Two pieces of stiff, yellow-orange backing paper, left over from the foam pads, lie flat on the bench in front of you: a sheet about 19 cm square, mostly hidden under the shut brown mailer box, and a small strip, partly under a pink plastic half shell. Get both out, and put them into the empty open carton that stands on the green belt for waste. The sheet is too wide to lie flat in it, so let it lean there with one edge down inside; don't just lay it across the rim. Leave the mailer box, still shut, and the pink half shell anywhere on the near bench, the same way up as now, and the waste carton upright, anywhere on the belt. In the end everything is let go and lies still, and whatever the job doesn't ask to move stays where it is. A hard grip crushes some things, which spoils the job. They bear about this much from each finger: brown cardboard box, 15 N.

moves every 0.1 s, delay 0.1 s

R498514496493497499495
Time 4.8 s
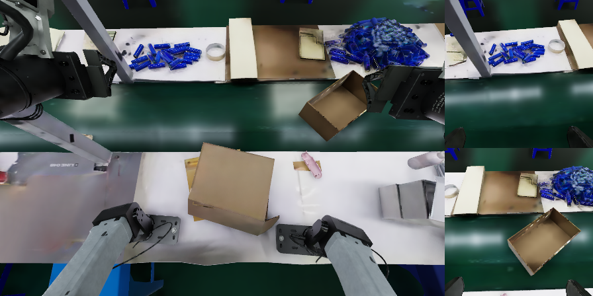C568 R576563309504557582600501494092 L438562320505556582600501493092

R496527491486494498495
R496536490482491496493
R496537490482490494495
R495538490481489494493
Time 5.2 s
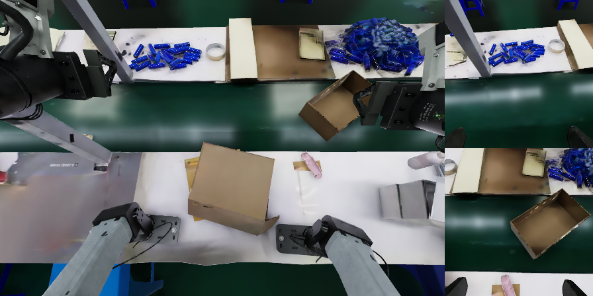C568 R575572306500570571600500500085 L438562320505556582600501493092

R495538489481488494495
R495538489481488494492
R495539489481488494494
R495539489480489494493
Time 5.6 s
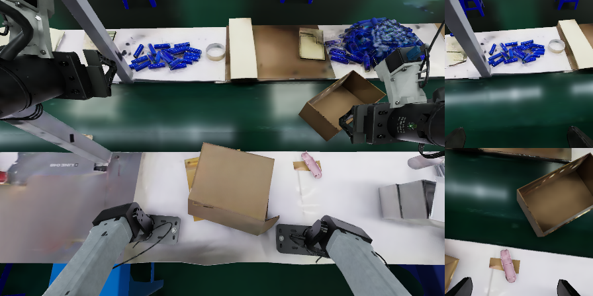C568 R573585302496585553599498512076 L438562320505556582600501493092

R496540488480489494495
R497539487480489494492
R497539486480489494494
R498526491487493495500
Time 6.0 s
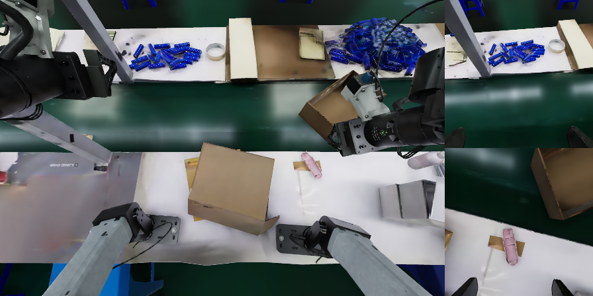C568 R571598297495595531597497524066 L438562320505556582600501493092

R499524492488493496495
R499522492488494496495
R497525491486493497500
R498517493490495498500
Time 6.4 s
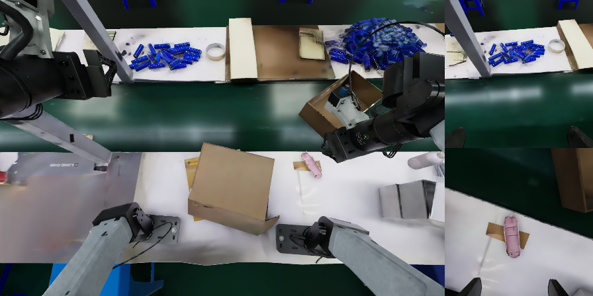C568 R570607295497599517595498532061 L438562320505556582600501493092

R499514494493496498495
R499512495494496498495
R498514495493496498500
R498512496494497498500
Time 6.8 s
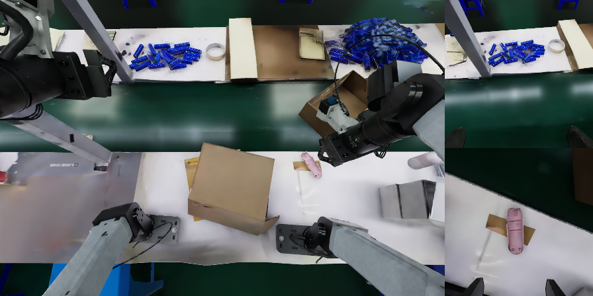C568 R570611293498600508593499536057 L438562320505556582600501493092

R498511497494497499500
R499510498495497499500
R498510498495497499500
R498509497496497499500
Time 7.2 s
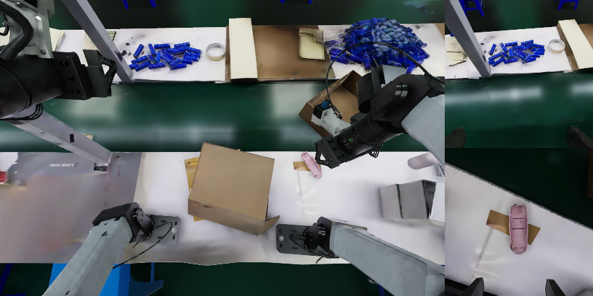C568 R569614291498600501592501538057 L438562320505556582600501493092

R499507498497498499500
R499504500
R499503501
R499502501
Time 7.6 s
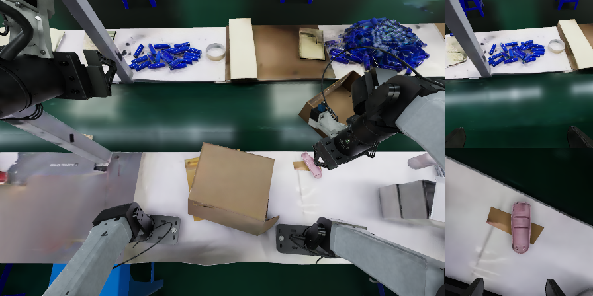C568 R569616291499600498592502539057 L438562320505556582600501493092

R499502501
R499502501
R500502501
hold
hold
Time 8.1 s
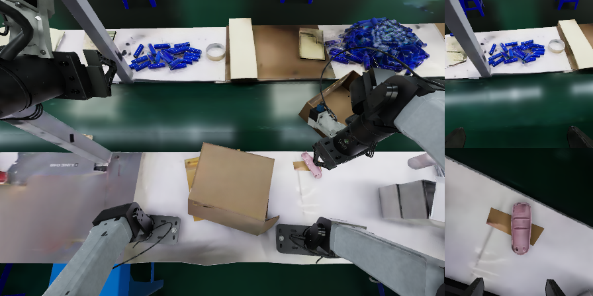C568 R569616291499600498592502540057 L438562320505556582600501493092

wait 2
R500515503500499500495
R501527505500499500495
R500532502
R500521499
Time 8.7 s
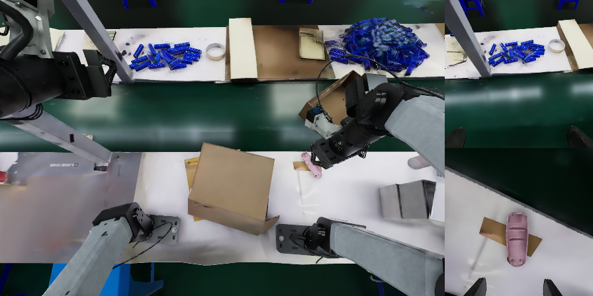C568 R569622293499600499592501540052 L438562320505556582600501493092

R500516499
R500514500
R500515499
R500513499
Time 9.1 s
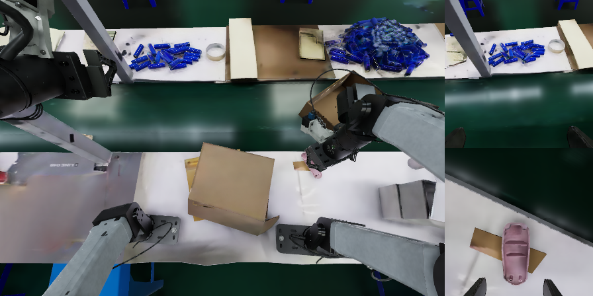C568 R569629293499600499591501541052 L438562320505556582600501493092

R500511500
R500509499
R500508499
R500508499
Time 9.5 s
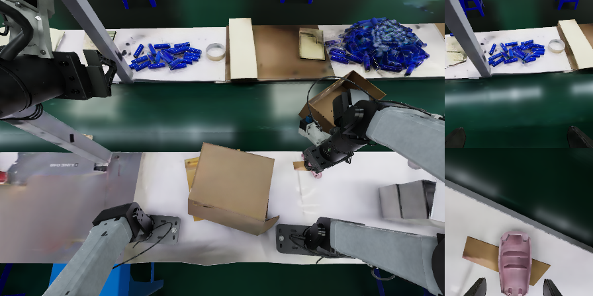C568 R569633293499600498591502541052 L438562320505556582600501493092

R500507500
R500506499
R500503500500499500495
R500502499500499500495
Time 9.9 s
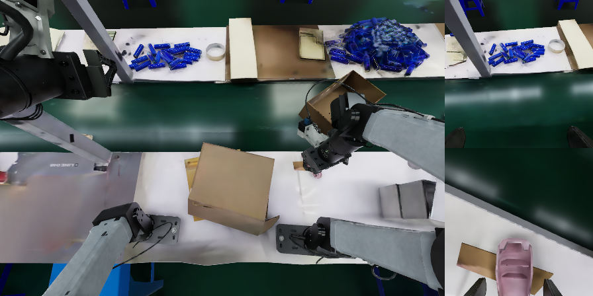C568 R569635293499600498591502541051 L438562320505556582600501493092

R500500500500499500494
R500500500500500500494
R500500500500500500494
R500500500500500500494
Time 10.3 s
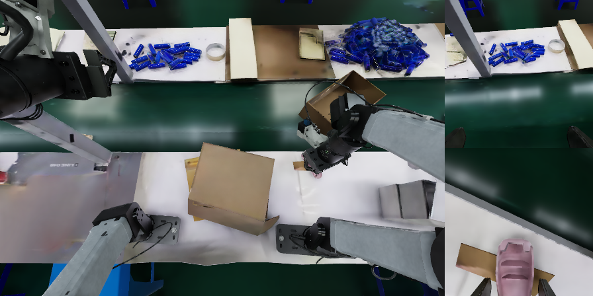C568 R569635293499600498591502541043 L438562320505556582600501493092

R500500500500500500494
R500500500500500500494
R500500500500500500494
R500500500500500500494
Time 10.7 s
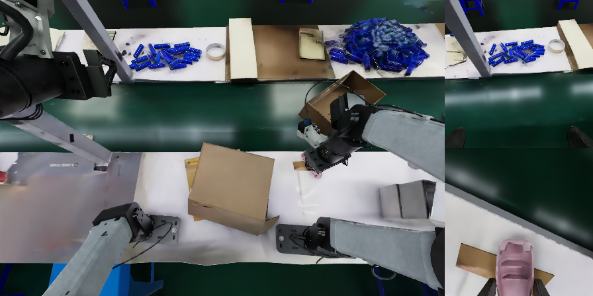C568 R569635293499600498591502541034 L438562320505556582600501493092

R500500500500500500494
R500500500500500500494
R500500500500500500494
R500500500500500500495
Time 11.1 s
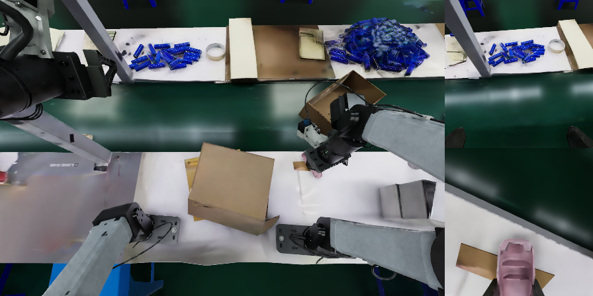C568 R569635293499600498591502541028 L438562320505556582600501493092

R500500500500500500495
R500500500500500500507
hold
hold
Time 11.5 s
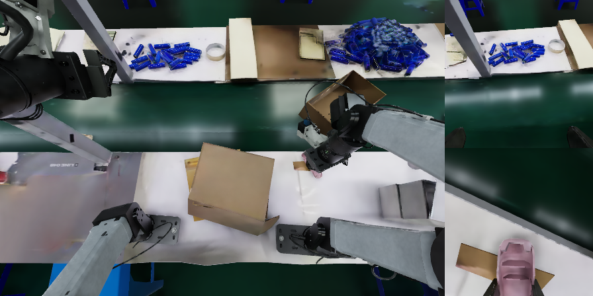C568 R569635293499600498591502541028 L438562320505556582600501493092

hold
R500490500500508500500
R501480500500516500500
R506475500501524500500
R512471507506528498500
